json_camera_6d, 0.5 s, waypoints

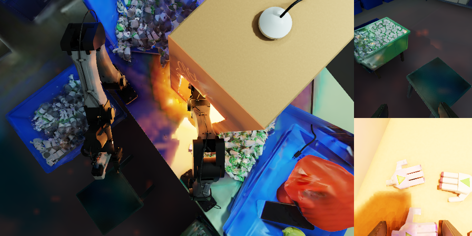R 128 -183 968, 26 -57 78, 87 49 6, 60. L -260 207 788, 3 93 37, -100 4 1, 55. Camera 974, 0 -7 -100
{"right": {"position": [0.128, -0.183, 0.968], "rotation": [0.415, -0.661, -0.625, 0.871, 0.487, 0.063], "gripper": 0.060}, "left": {"position": [-0.260, 0.207, 0.788], "rotation": [0.008, 0.367, -0.930, -0.999, 0.035, 0.006], "gripper": 0.055}}

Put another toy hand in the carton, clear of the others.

{"right": {"position": [0.129, -0.185, 0.941], "rotation": [0.413, -0.660, -0.628, 0.871, 0.487, 0.062], "gripper": 0.061}, "left": {"position": [-0.260, 0.207, 0.788], "rotation": [0.010, 0.366, -0.931, -0.999, 0.036, 0.004], "gripper": 0.055}}
